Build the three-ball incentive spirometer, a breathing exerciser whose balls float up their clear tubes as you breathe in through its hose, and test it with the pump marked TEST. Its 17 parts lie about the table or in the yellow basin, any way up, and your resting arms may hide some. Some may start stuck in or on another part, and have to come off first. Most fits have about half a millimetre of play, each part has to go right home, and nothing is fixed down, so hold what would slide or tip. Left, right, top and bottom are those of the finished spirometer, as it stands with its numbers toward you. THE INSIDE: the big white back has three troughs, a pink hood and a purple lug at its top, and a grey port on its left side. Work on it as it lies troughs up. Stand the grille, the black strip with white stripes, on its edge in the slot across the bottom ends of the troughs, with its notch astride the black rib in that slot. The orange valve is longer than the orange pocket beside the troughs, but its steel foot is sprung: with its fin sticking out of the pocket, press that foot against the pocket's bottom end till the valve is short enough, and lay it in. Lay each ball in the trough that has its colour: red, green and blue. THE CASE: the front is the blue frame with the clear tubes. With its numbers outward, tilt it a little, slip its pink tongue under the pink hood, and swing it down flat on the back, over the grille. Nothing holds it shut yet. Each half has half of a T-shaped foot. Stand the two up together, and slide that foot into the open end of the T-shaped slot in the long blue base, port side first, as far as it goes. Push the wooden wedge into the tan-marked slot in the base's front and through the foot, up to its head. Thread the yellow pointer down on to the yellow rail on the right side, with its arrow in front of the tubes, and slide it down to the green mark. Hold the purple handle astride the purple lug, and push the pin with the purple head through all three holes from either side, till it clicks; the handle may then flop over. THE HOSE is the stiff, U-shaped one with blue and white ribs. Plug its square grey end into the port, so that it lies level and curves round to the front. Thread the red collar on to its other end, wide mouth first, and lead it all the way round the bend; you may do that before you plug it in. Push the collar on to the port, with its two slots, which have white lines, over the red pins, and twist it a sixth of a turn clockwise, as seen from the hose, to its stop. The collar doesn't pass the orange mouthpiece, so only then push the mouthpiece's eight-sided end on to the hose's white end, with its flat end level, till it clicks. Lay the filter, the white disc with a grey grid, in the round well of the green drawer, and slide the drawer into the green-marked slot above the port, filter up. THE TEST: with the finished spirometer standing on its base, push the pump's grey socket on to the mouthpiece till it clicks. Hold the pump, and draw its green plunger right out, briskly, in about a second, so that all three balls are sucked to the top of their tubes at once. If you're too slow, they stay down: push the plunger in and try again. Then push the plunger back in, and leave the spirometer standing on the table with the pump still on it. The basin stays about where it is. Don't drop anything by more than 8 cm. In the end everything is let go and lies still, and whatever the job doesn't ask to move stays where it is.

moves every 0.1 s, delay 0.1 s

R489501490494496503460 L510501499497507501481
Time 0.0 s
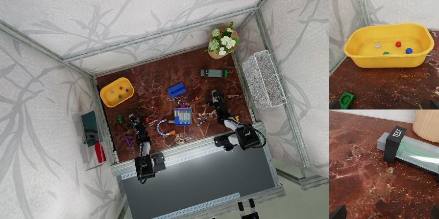C587 R588824298477546586593484534094 L438815253445530578583505556094

R479502481488492506460 L521502499494515502481
R471500473483489509460 L529503497491521503490
R464497471482487512460 L533502497490524505500
R463499470480487512460 L535504497489526505500
R464503467478487512473 L537508497487527505500
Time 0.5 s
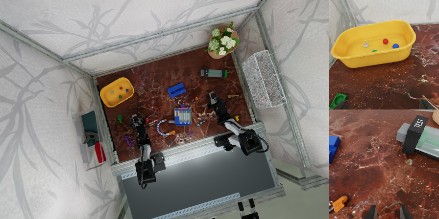C587 R581824291466556576590495544018 L444815252458533585591510541075

R465504466477486512491 L538510496486528505500
R465501466477486512500 L538511495486528505500
R464498466478486513500 L539511494486528505500
R463496465478486513500 L539509495487528505500
R463495464478486513500 L539506496488528505500
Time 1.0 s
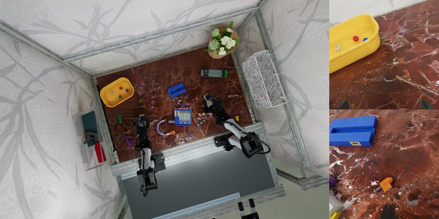C587 R568827279448568552581520555000 L455817251483545588598519509075

R463494465478486513500 L539502498489529504500
R463495465478486513500 L539500497489529504500
R464497464477486513500 L539500496489528504500
R474498473483490510500 L540501495489529504500
R483495484489494507500 L539502494489529504500
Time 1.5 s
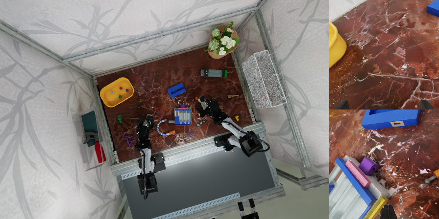C587 R556827267433570525568544559000 L467819250508557582595522476075

R490493493495497504500 L538502493490528504500
R493493497497498503500 L538503492489528504500
R493494498498498503500 L538506490488528504500
R494494498499498502500 L537506490488528503500
R495495499 L537505489488528503500
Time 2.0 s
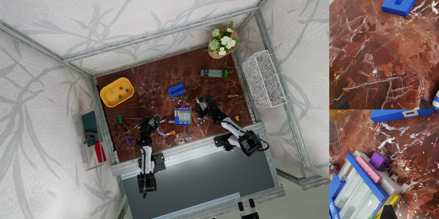C587 R554826264430569519564551557000 L479819250528567568581522445075

R497497499 L537504488488528503500
L537504488488528503500
L536504487488528503500
L535504486487528502500
L535504484487527502500
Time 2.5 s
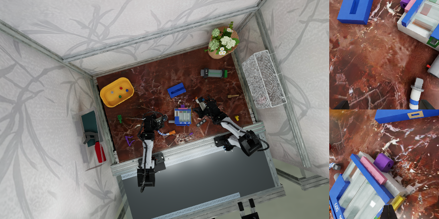C587 R553825264429568517563552558000 L492820250543577547558517420075

L535503484487527502500
L535503482487527502500
L524502484489520501500
L522502484490518500500
L520501484490517500500
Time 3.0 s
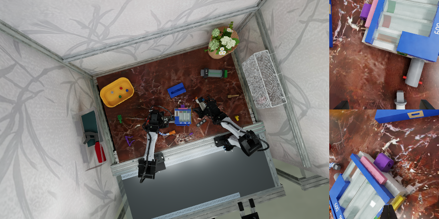C587 R553825264429568517563552558000 L503821249549584524532509406075

L522500486490518500500
L517499487492513499500
L514499486492511499500
L513500486492510499500
L515499488492511498500
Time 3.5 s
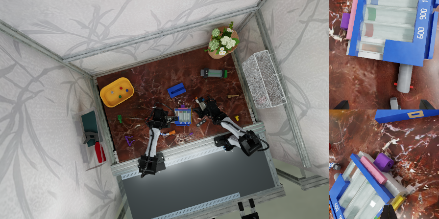C587 R553825264429568517563552558000 L508822248549587511517503402075

L515499489493511498500
L514498488493510498500
L514498488492510499500
L511498489493508498500
L508498490494506498500
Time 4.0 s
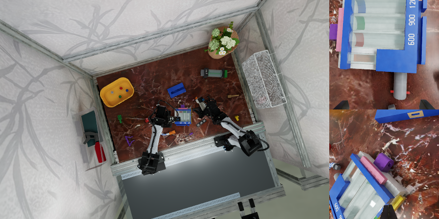C587 R553825264429568517563552558000 L512822247548588503507500400075

L505499489494504498500
L505498490495503497500
L506498491495502497500
L506498492495502497500
L505498493496502498500
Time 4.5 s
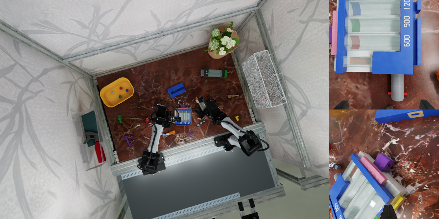C587 R553825264429568517563552558000 L513823246548587500504497400075

L504498495497501498500
L502499496
hold
hold
hold
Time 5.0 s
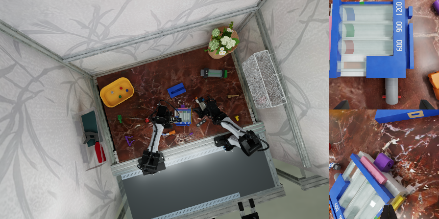C587 R553825264429568517563552558000 L514822245550586496503494400075

hold
R499505500 L503509500
R499509500 L507516500
R498511499 L509521499
R500513499 L507522498
R501516497 L505518499
R502518496 L504515501
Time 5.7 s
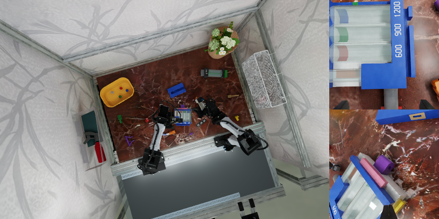C587 R552826264428567518563551559000 L517827244550586495501494400075

R502519495 L504514501
R502516496 L503514500
R502514497 L502514499
R502514497 L502513499
R503515497 L502513499
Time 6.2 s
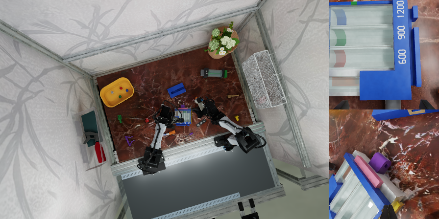C587 R551830264428567518562551559000 L519830244551586496501495400075

R503513496 L501511499
R503510496 L499509499
R503508496 L498507499
R503509496 L498506499
R504509495 L497506498
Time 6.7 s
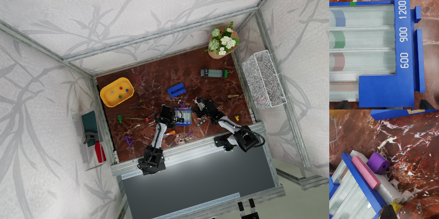C587 R551831264428567518562551560000 L520831245551586496501495400075

R503508495 L497506498
R502504497 L497506498
L498505499
L498504498
L497504498
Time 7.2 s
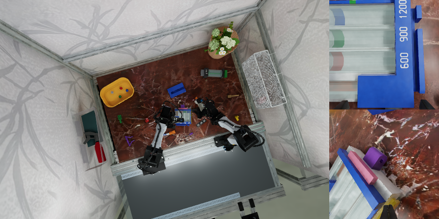C587 R552833263429568517563551558000 L520832244551586496502495400075

L497504498
L497504498
L497504498
L497504498
L497504498
L497504498
L497504497
L497503497499500502471
L497501498499500502471
L498500496499500502485
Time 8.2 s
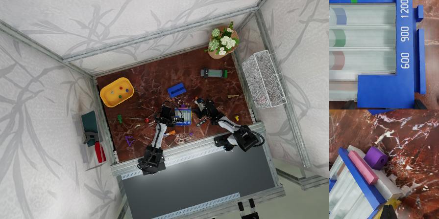C587 R552833263429568517563551558000 L520832245551586497503495400060

L498500497499500502489
L498500497499500502489
L498500497499500502489
L498500497
L498500497
L498500497
L498500497
L498500497
L498500498
L498500497
L498500497
L498500497
L498500498
L498499498
L498498499497500500490
L499496501495500500490
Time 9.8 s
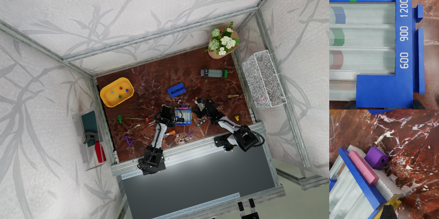C587 R552833263429568517563551558000 L520832245551586497503495400059

L499496499495500499490
L500497498495500499490
L501498497496500498490
L502497496496500498490
L502498497497500497490
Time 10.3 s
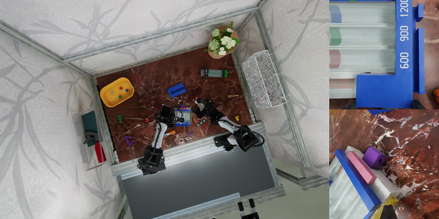C587 R552833263429568517563551558000 L519830243548587493503490401059

L503499499498500497490
L503499500498500497490
L503499500498500497490
L503499500498500497490
L503499500499500497490
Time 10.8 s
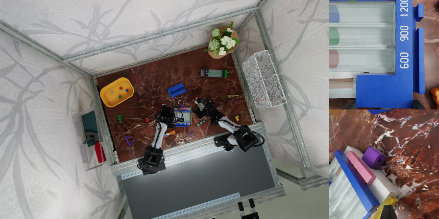C587 R552833263429568517563551558000 L519830243548587492503489401059

L503499500499500497490
L503500501499500497490
L503500501499500497490
L503500502
L502499502
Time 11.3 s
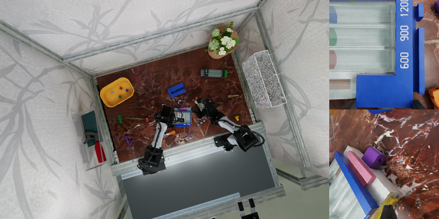C587 R552833263429568517563551558000 L519830242549587490503487401059

L502500502
L502500502
L502497500500499499490
L501494498
L500489497500498500490
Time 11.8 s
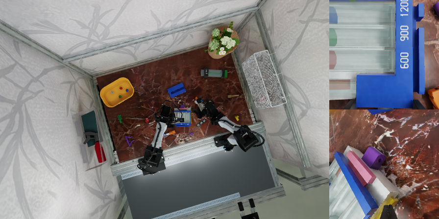C587 R552833263429568517563551558000 L519830242550586490503486401059

L500484496500497500490
R500494500 L497474498501497501490
R500488500 L493465500502497501490
R500477502500500501519 L485459513505497501490
R500465505501501502519 L478456527509497500490
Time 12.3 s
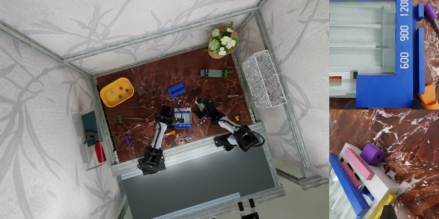C587 R553834262430570516564552557002 L518828239549586485505480402059

R498459507502501503514 L474458536511497499490
R502469511498505503500 L469467536511498500490
R508482514492509503500 L467477532509500500490
R512492515489512503500 L467485529508501501490
R511494515487513504500 L464493529507501501490
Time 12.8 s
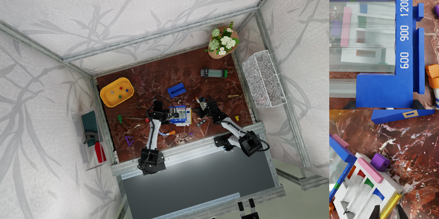C587 R555826265430569518566553553018 L508817249550586492511484402059

R509493516487513505500 L462495529508501501490
R508493516487513505500 L463496528509501501490
R508494517487513505500 L462500526509501501490
R508495517486513506500 L462503524510502501490
R508496517487513506500 L463505523509502502490
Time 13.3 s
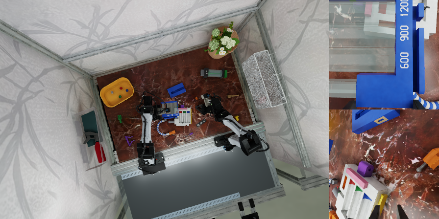C587 R561827270432571520573561532018 L493819257551586493514484402059

R509496517487513506500 L463509522509502502490
R508495517487513506500 L462512522510502502490
R508494517487513505500 L463513520510502502490
R507494516488513505500 L465515520510501502490
R506495514489511505500 L470514520511502503490
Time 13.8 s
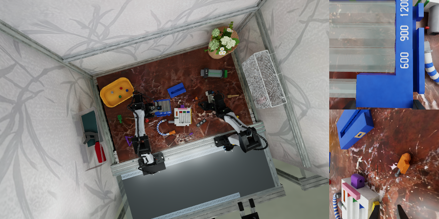C587 R566828276434572520575566509018 L480828261552585494516484402059

R506496513490510505500 L474511520511502503490
R505495512491508504500 L478508519511502503490
R503494511493507504500 L480505518510502503490
R500492509495505504500 L483501517509501503490
R501494509495506504500 L488497516509501503490
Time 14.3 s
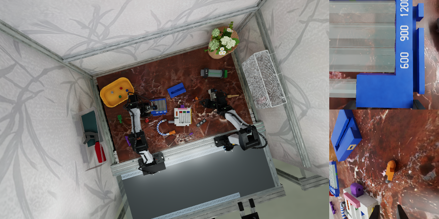C587 R569829280435573520574567494018 L473835262552585496515486402059

R502494510494506504500 L491494514509501504490
R504494512494507504500 L492492513508501503490
R504494513494507504500 L492492512508501503490
R504494512494507504500 L493492512507501503490
R503494511494507504500 L493492511507501503490
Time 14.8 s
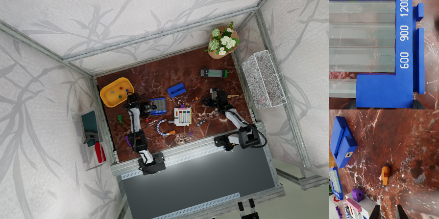C587 R571830282435574520572568484018 L472835264552585498515488402059

R501494509495505504500 L494493509506500503490
R500493507497503503500 L496494505504500502490
R498493506498502503500 L498494503
R498492505499502503500 L499494501
R498492506500501503500 L500494501
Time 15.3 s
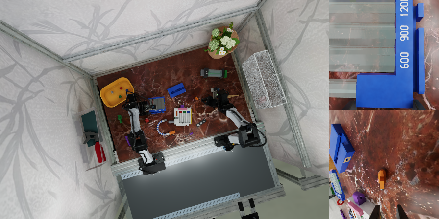C587 R572831283436574519571567478018 L470835266550586501515493401059

R498492506 L500495500
R498493505 L500497500
R499496503
hold
hold
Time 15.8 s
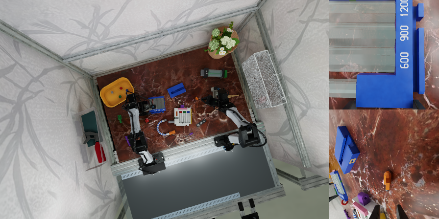C587 R572829284434572520569569477018 L470833267550587503515495401059

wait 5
L501505499
L501509498
L502512498
L502515498
L502513498
L502514498
